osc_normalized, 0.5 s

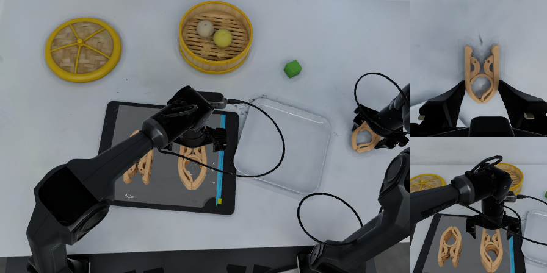R 325 -468 21, -2 2 -100, -68 -73 0, 68. L 280 5 86, 0 -2 -100, 7 100 -2, 99. Camera 3 26 901, 34 -6 -94, -3 -100 5

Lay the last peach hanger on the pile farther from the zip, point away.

[-0.072, 0.353, 0.246, 0.227, -0.009, -0.238, -0.24, -0.013, 0.029, 0.275, -0.272, -0.096, -0.195, -0.99]
